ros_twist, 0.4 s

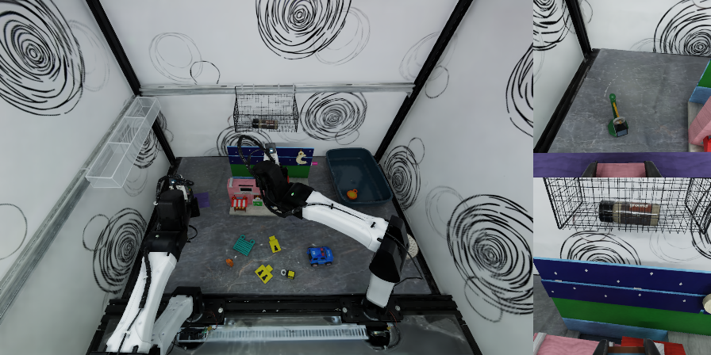R 393 43 336, 96 8 -28, 8 -100 0, 23. L 305 337 264, 87 21 -44, 21 -98 -5, 28. Camera -128 55 890, 64 0 -77, -1 -100 0

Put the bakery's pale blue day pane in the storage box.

right_twist: {linear: {x: 0.072, y: -0.266, z: 0.004}, angular: {x: 0.05, y: 0.10, z: -0.04}}
right_gripper: {position: 0.000}
left_twist: {linear: {x: 0.000, y: 0.000, z: 0.000}, angular: {x: 0.00, y: 0.00, z: 0.00}}
left_gripper: {position: 0.000}
